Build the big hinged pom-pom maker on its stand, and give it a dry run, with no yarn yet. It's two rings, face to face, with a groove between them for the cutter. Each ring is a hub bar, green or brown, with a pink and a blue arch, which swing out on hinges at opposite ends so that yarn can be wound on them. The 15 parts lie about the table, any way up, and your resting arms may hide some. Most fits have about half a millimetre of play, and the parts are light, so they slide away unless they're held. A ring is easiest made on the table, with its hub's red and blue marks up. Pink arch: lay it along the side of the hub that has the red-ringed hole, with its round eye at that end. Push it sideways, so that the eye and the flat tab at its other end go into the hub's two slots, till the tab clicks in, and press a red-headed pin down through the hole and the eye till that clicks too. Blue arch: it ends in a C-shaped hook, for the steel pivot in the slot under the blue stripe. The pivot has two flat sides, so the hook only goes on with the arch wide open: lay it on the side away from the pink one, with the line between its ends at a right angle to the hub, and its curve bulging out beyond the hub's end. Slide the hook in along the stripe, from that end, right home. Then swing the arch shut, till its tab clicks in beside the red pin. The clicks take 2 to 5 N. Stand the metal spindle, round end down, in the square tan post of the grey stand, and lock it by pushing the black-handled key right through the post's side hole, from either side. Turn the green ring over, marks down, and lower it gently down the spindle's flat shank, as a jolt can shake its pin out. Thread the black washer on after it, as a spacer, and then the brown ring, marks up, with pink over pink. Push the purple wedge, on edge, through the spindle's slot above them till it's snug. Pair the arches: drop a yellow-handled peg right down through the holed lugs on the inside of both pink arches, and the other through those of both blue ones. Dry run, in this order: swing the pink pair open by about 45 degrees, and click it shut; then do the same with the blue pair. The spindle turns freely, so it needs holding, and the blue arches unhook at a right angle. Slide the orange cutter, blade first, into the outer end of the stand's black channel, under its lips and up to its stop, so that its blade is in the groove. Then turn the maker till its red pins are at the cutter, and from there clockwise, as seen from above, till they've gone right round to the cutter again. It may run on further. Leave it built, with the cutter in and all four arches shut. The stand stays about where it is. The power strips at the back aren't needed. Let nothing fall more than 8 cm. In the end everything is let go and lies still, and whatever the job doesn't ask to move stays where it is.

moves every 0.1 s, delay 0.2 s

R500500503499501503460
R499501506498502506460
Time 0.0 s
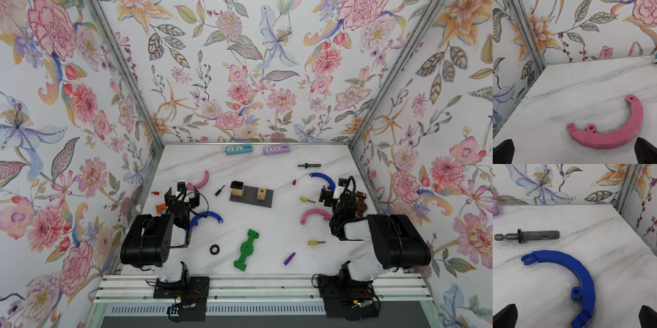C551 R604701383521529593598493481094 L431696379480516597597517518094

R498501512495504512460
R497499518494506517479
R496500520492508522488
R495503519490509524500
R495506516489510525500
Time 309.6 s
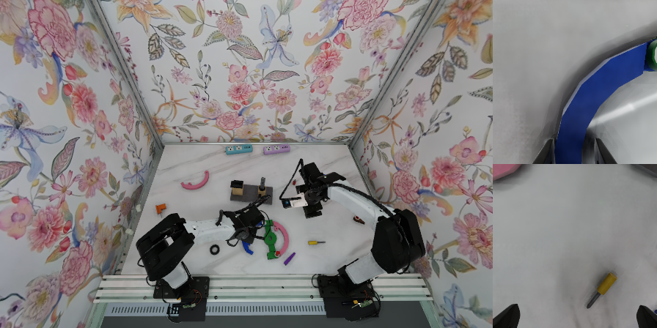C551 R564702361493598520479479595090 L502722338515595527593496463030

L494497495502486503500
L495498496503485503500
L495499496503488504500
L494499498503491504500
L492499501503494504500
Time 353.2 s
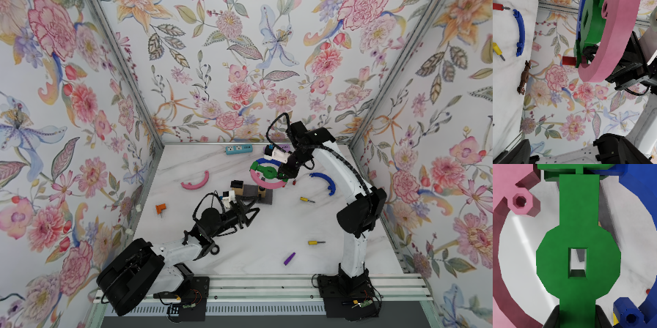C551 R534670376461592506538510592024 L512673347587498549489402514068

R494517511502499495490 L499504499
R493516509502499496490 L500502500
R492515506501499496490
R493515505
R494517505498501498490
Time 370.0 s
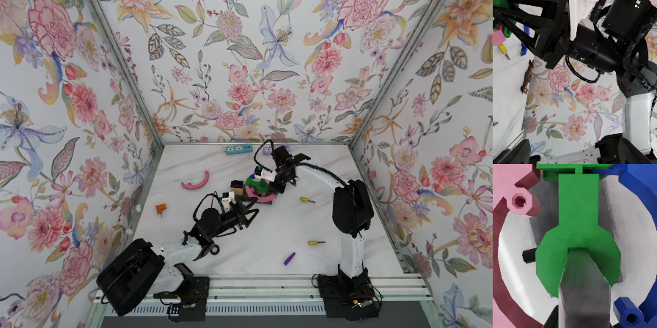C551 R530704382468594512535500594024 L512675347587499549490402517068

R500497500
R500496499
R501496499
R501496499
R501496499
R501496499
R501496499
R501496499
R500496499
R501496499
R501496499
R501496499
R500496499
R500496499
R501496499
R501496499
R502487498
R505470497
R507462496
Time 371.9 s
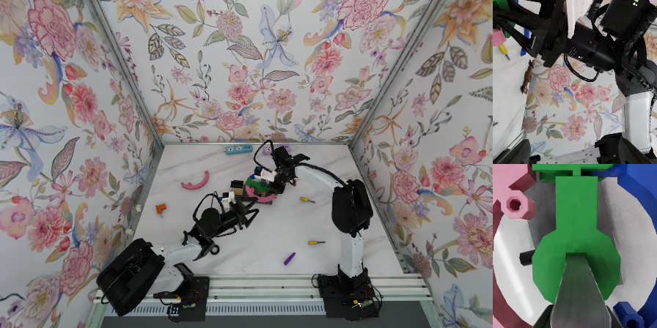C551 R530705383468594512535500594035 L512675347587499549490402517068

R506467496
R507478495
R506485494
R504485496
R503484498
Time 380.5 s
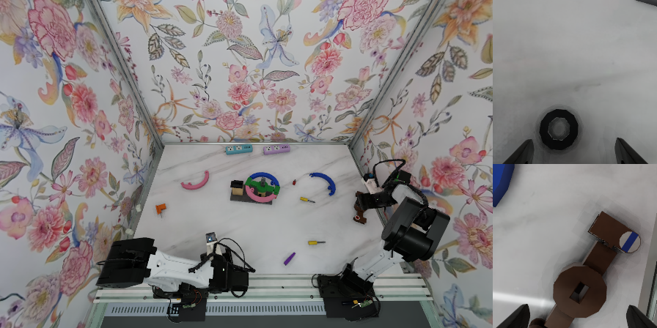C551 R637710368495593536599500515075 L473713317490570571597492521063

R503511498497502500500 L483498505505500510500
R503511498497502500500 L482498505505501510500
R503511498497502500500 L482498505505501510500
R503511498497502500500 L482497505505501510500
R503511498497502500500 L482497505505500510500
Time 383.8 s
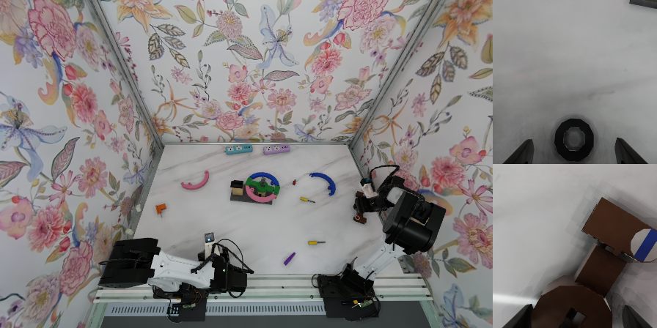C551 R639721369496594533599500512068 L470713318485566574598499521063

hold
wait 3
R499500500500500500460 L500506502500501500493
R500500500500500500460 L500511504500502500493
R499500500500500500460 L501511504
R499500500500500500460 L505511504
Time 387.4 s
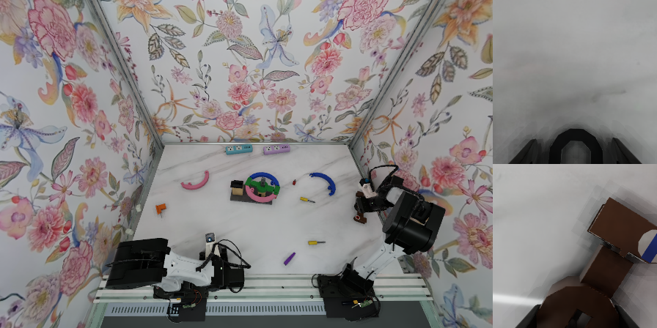C551 R638722369496594533599500512054 L469721321487565574598499518047

L501500499500500500462
L501500499500500500462
hold
hold
hold
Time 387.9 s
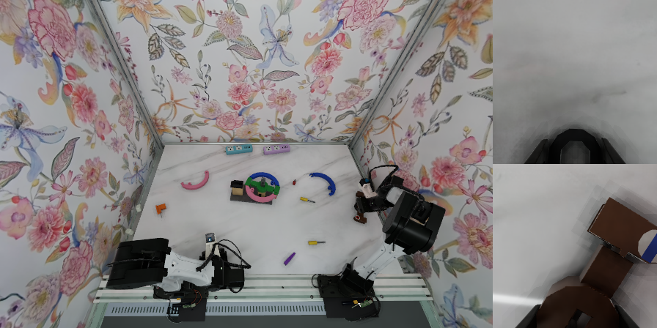C551 R638722369496594533599500512054 L469721322487565575598499518039

hold
L501492499
L501485499
L502474502
L504467504
L504469507
L502473509499500503490
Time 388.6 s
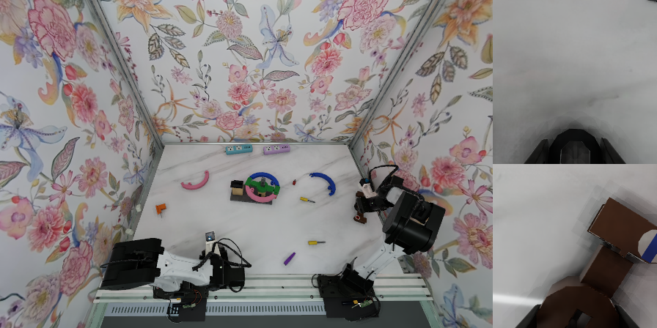C551 R638722369496594533599500512054 L469718322487565575598498518039

L499484507499501505490
L499491504499502504490
L499495501499502503490
L500496501
L501496501
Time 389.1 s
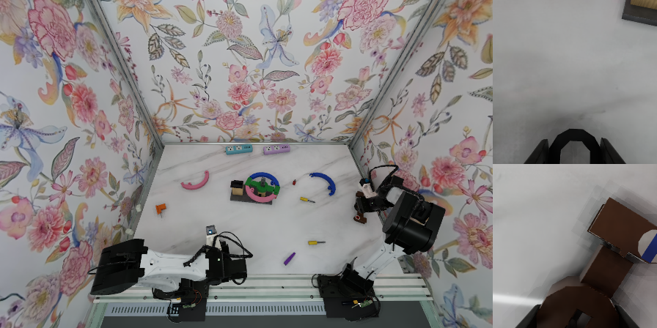C551 R638722369496594533599500512054 L471710324487565575598498520039

L502496501
L502496501
L502496501
L502496501
L502496501
L502496501
L502496500
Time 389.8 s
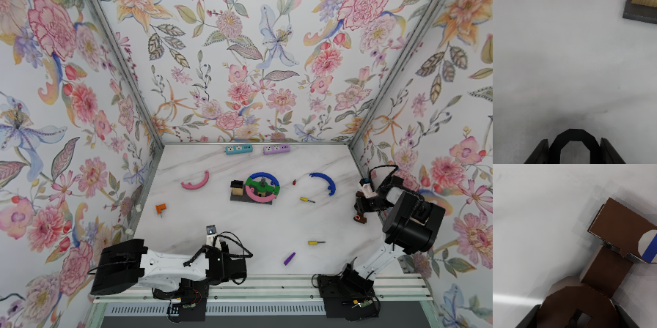C551 R638722369496594533599500512054 L470710324486565574598500519039

L502497500
L502497500
L503497500
L503497500
L505488503
L506480505500502498490
L512463512500504498490
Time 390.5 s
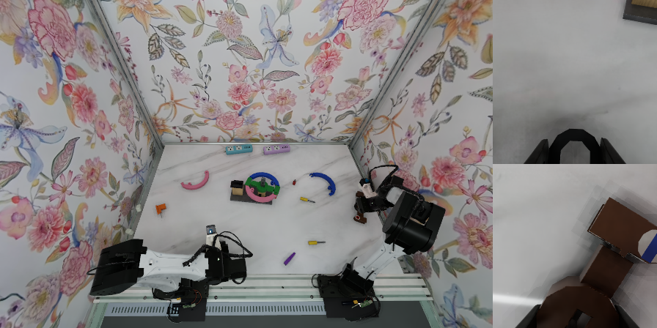C551 R638722369496594533599500512054 L470709324486565574598500519039

L515451517500506500490
L521446525500507502490
L525447529499509503490
L529455534499510504490
L535461537498512504490
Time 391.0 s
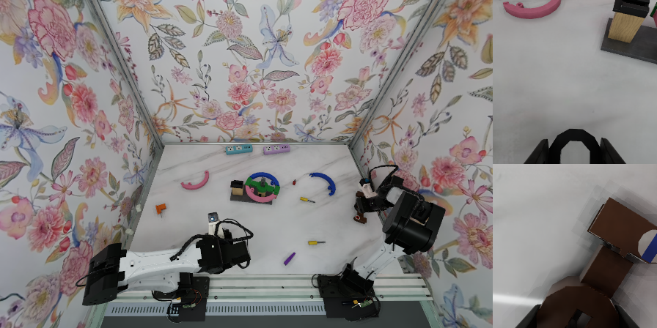C551 R638722369496594533599500512054 L476693331490564576598495518039

L538470536498512503490
L539475535499512501490
L538479533500511499490
L539481533500510498490
L540481535500510496490
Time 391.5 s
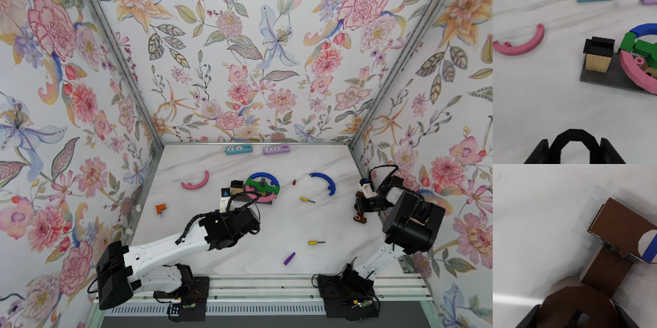C551 R638722369496594533599500512054 L485680345491565575599502511039

L540481536501509495490
L540483537501509495490
L541485537502509495490
L542486537502509495490
L541487538502510494490
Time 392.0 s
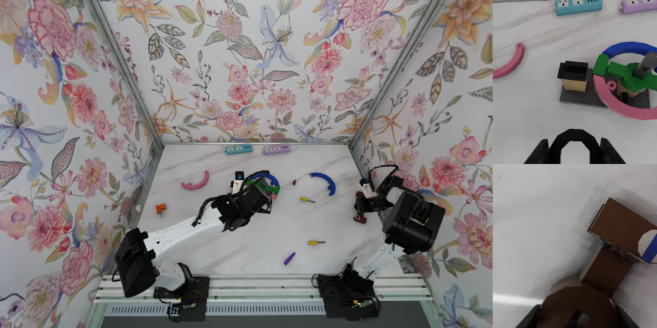C551 R638722369496594533599500512054 L495675357494566575600504505039

L542487539502510494490
L541488539503510494490
L542491539503510494490
L540494536503510494490
L536495533503509494490
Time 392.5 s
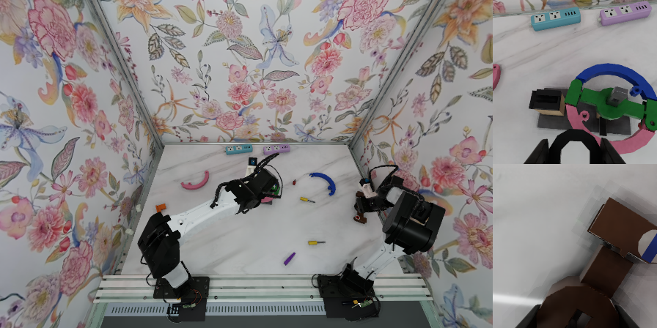C551 R638722369496594533599500512054 L507674372500567574600504496039

L530494526503508494490
L526496522503507494490
L523497519504506494490
L522498518504506494490
L520498516504505493490
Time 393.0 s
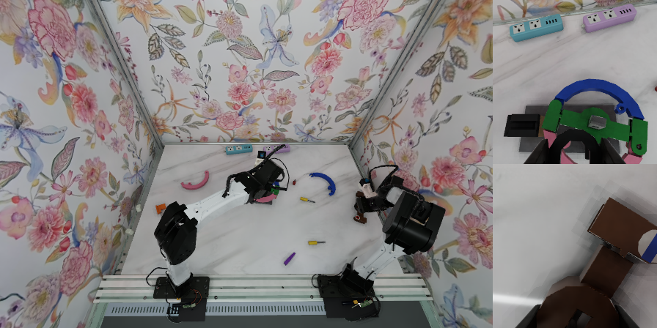C551 R638722369496594533599500512054 L515676381505568573599504490039

L519496515504504493490
L518494514504504493490
L517495513504503493490
L517496513503503493490
L516497513503503493490
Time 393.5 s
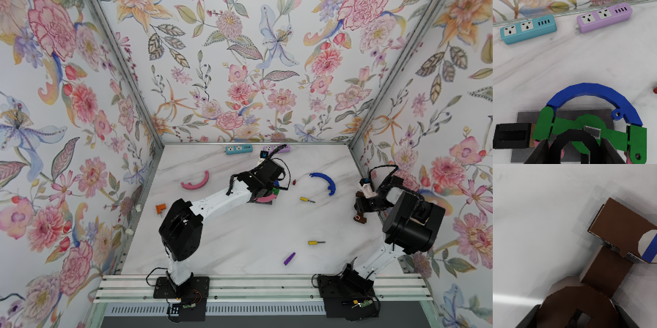C551 R638722369496594534599500512054 L517679384506568573599504487039

L515495512503503493490
L514493511504503494490
L514491509504502494490
L513491509504502494490
L513491509504502494490
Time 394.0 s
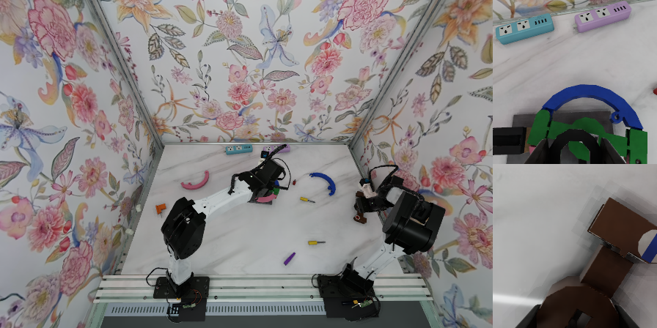C551 R638722369496594534599500512054 L518681385507568573599504487039

L513491508504502494490
L513491508504502494490
L513491508504502494490
L513491508504502494490
L513491508504502494490
L512491508503502494490
L512491508503502494490
L511492507503502494490
L510493506503502495490
L509494506503502495490
L509494506502502496490
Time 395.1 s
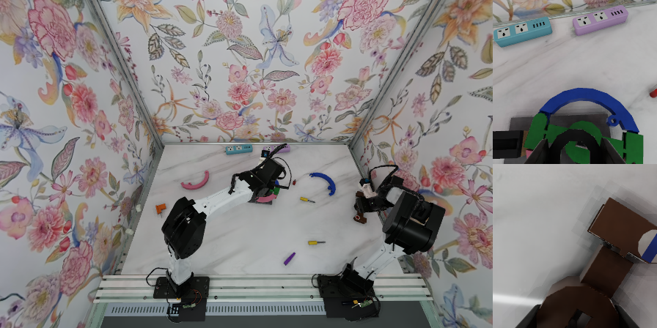C551 R638722369496594534599500512054 L519680386508567574599503486039

L508495505502502496490
L508495505502502496490
L508495505502502496490
L508495505502502496490
L508495505502502496490
L508495505502501496490
L507496504502501497490
L505497503
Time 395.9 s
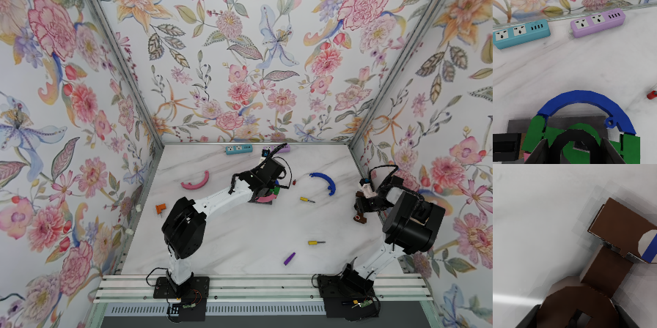C551 R638722369496594534599500512054 L520679386510566574599501486039

L504497503
L504497502
L503497502
L503497502
L503497502
L503497502
L503497502
L503498502
L502498502
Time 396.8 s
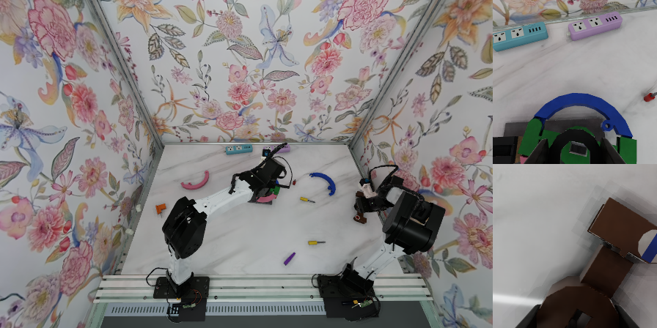C551 R638722369496594534599500512054 L521679387511565575599500485039

hold
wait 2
L500503501
L500506501
L500509500
L499513499
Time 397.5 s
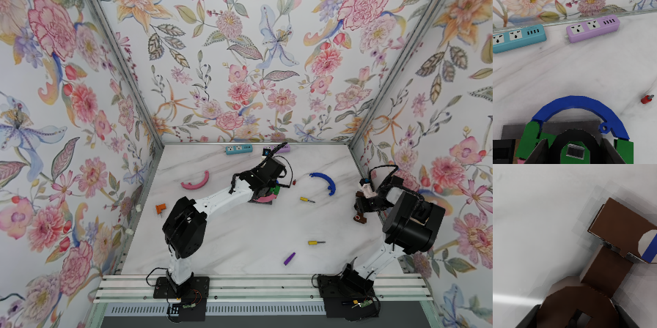C551 R638722369496594534599500512054 L522678387512565575599499485039

L497516499
L496518497
L496519497
L496519497
L497517497
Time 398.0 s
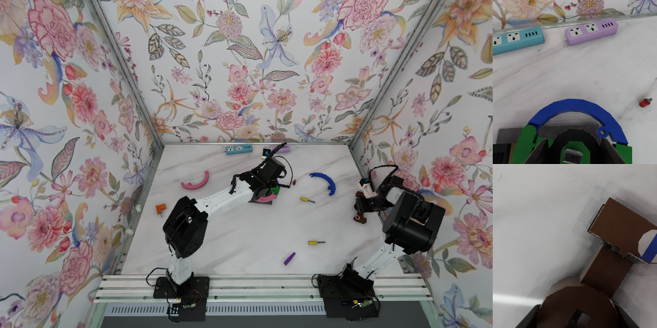C551 R638722369496594534599500512054 L522679388513563576599498485039

L496516497
L496513497
L496512496
L496512496498500502490
L495513496497500502490
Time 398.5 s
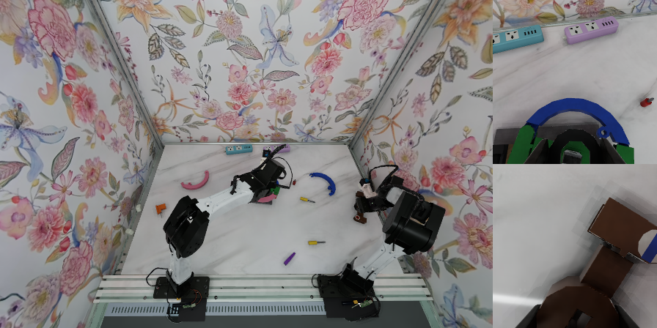C551 R638722369496594534599500512054 L523681388513563576599498485039

L496513496497500502490
L495513496497500502490
L495512496498500502490
L495512496498500502490
L495512496498500502490
L495512496498500502490
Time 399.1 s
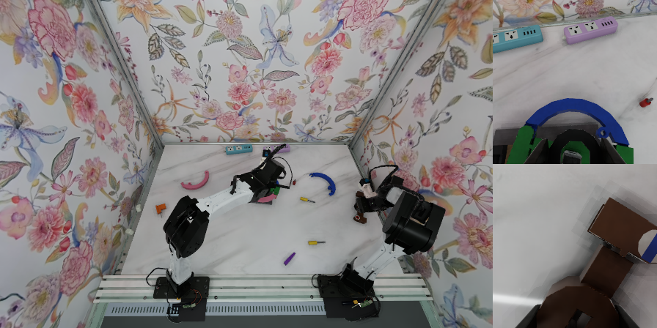C551 R638722369496594534599500512054 L523681388514563576599497485039

L496511496498500502490
L495511496498500502490
L495511496498500503490
L495511496498500503490
L495511496498500502490
L495511496498500502490
L496511496498500502490
L495511496498500502490
L495511495498500502490
L495511495498500502490
L495511495498500503490
L496510496498500502490
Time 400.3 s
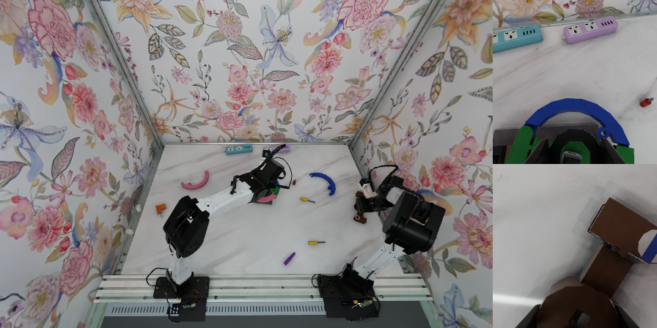C551 R638722369496594534599500512054 L523681389514563576599497484039

L496510496498500502490
L496509496498499502490
L496509496498499502490
L496510496498500502490
L496510496498500502490
L496509496498499502490
L496510496498500502490
L496509496498499502490
L496509496498500502490
L496509496498500502490
L496509496498499502490
L496509496498499502490
L495509496498499502490
L496509496498500502490
L496510496498500502490
L496509496498499502490
L496509496498500502490
L496509496498500502490
L496510496498500502490
L496510496498499502490
L496509496498499502490
L496509496498500502490
L496509496498499502490
L496509496498500502490
L496510496498500502490
L496510496498500502490
L496509496498499502490
L496509496498499502490
L496509496498500502490
L496509496498500502490
L496509496498500502490
L496509496498500502490
L496510496498499502490
L496509496498500502490
L497507497
L497506497
L497505497
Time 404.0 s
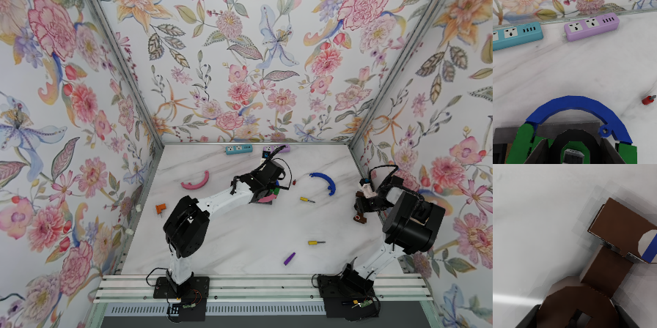C551 R638722369496594534599500512054 L522683388513564576599498484039

L498505497
L498504497
L498504498
L498504498
L498504498
L498504498
L498504498
L498504498
L498503498
L499501498
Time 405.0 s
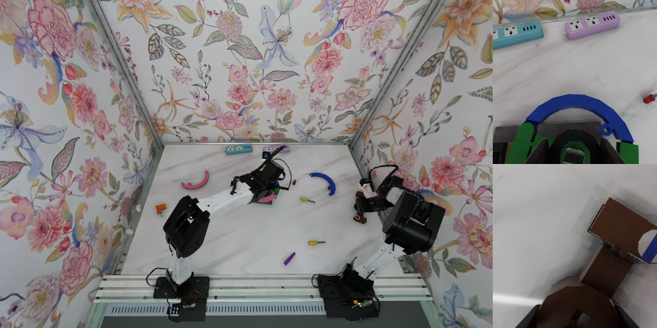C551 R638722369496594534599500512054 L522683388513564575599498484039

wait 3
L500500499
L500501499
L500501499
L500501499
hold
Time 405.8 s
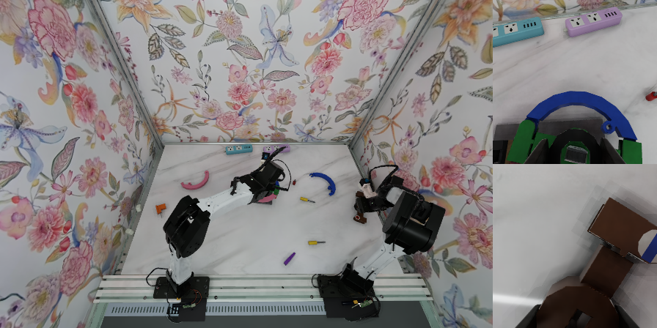C551 R638722369496594534599500512054 L521684388513565575599499484039

hold
L501498500
L501498500
L501497500
L502496501
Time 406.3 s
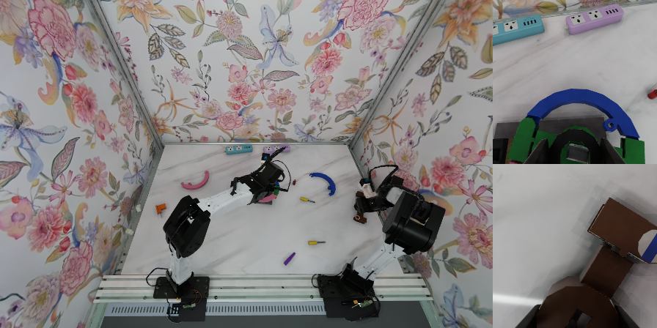C551 R638722369496594534599500512054 L521686387512566575599500484039

L502496501
L502496501
L502496501
L502496501
L502496501
L502496501
L502496501
L501497500
L501497500
L501497500
L501497500
L501497500
L501497500
L501497500
L501497500
L501497500
L501497500
L501499500
hold
L500501500
L500503500
L500505500
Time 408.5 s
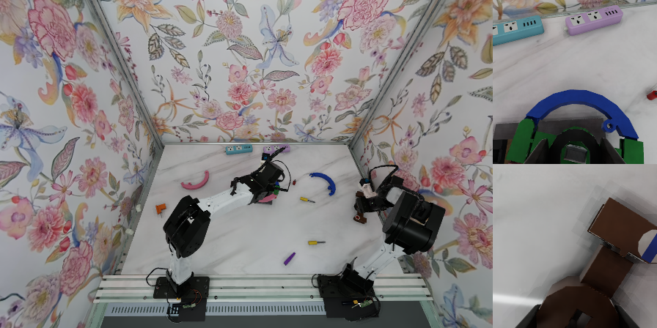C551 R638722369496594534599500512054 L521685387512565575599499484039

L500507499
L499508499
L499509499
L499508499
L499507499
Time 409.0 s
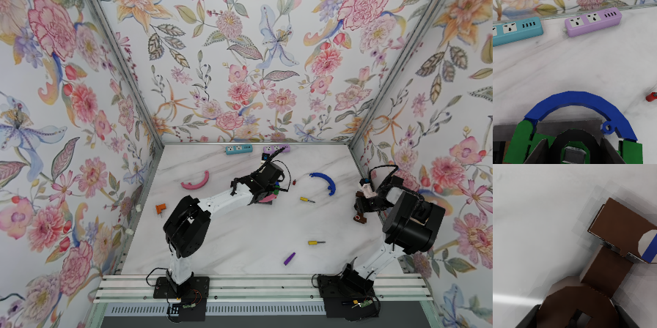C551 R638722369496594534599500512054 L522686388513564576599498484039

L499506499
L499506499
L499505499
L500504500
L500503500
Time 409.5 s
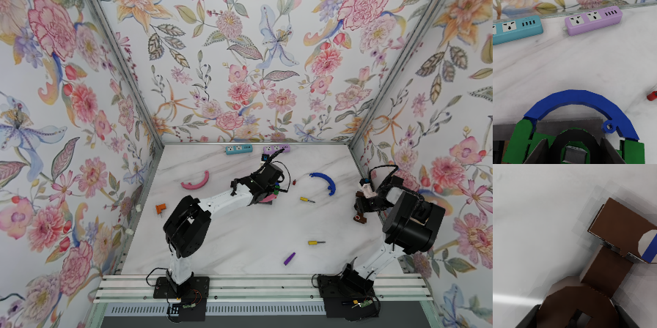C551 R638722369496594534599500512054 L521686388513564575599498484039

L500503500
L500503500
L500503500
L500503500
L500503500
L500503500
L500503500
L500503500
L500503500
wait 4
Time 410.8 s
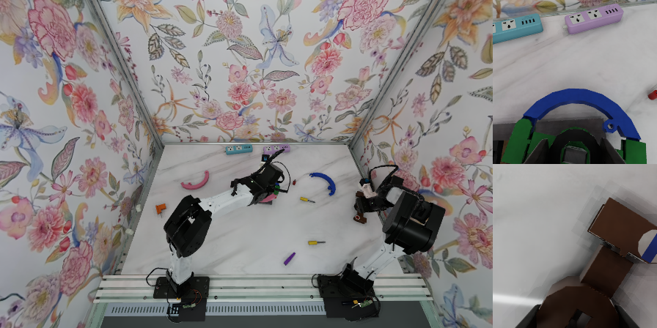C551 R638722369496594534599500512054 L521687388513565575599499484039

L500504500
L500508500
L500515500
L500519500
L501519500
L501516501
L502510502
L502508502
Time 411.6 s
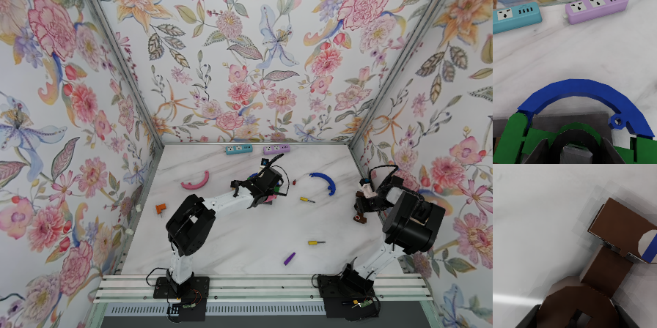C551 R638722369496594534599500512054 L521694387512566574599500484039

L502507502
L501506502
L501505501
L501503501
L501503501
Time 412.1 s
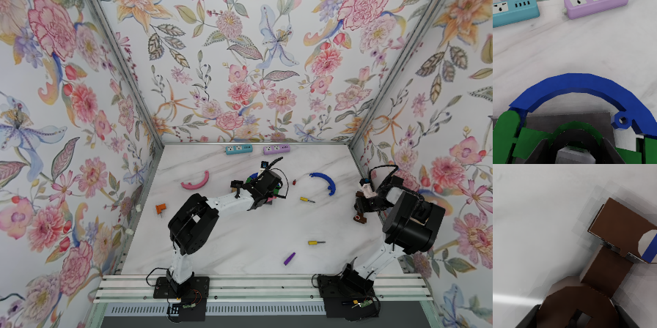C551 R638722369496594534599500512054 L521698387512565575599499484039

L500504501
L500505501
L500505500
L500503500
hold
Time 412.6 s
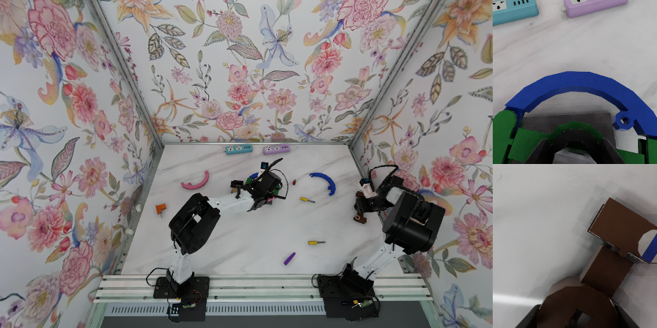C551 R638722369496594534599500512054 L521699387512565575599499484039

hold
hold
L500500500500499500540
L500500500500499500540
L500500500500499500534
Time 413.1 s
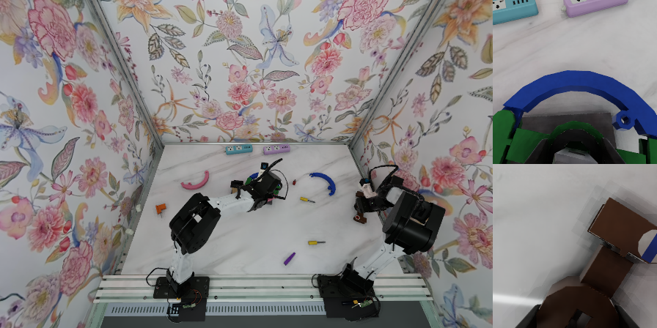C551 R638722369496594534599500512054 L521700388513565575599499484041

L499500501
hold
hold
hold
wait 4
R500493500 L499493498
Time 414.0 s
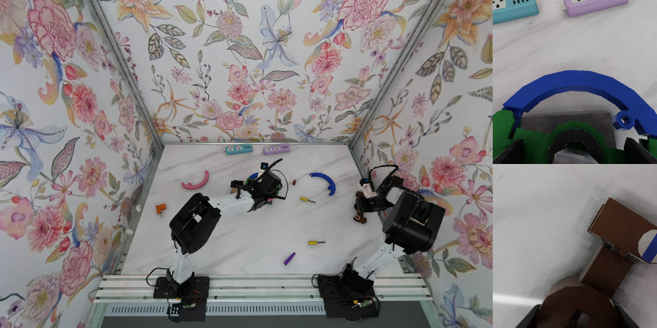C551 R638722369496594534599500512054 L521700388513565575599499485077

R500486500 L498487495
R496474499 L497474487
R491462499 L495460480
R479461496 L493452475
R470464496504502498490 L493444476501499498500
R468473495504503499490 L493448480502499497500
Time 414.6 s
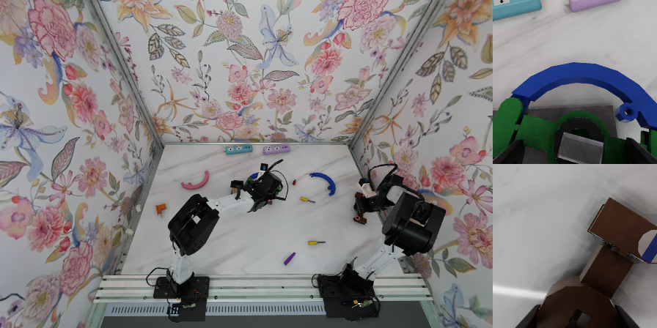C551 R636720367494595530599503512054 L520700385511567574599500486077

R463486490502504500490 L488457486499496496500
R463493488501505500490 L482467488497494495500
R461493488502505500490 L478470491495492494500
R476491494503505500490 L483473492497494494500
R477490496504506499490 L480473496496492492500
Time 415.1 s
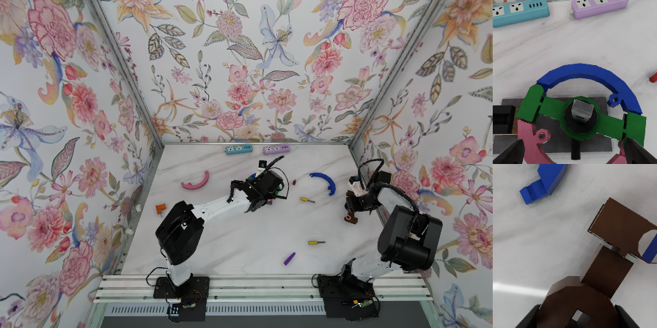C551 R620712363494595530599502514054 L518687378510568572599498489077

R473491496504506499490 L476475498495491490500
R464492492504505499490 L471475499493489489500
R475491497505505500490 L478476498495492490500
R477491497505506500490 L480476498495492490500
R474493496505507500490 L479477497494492489500
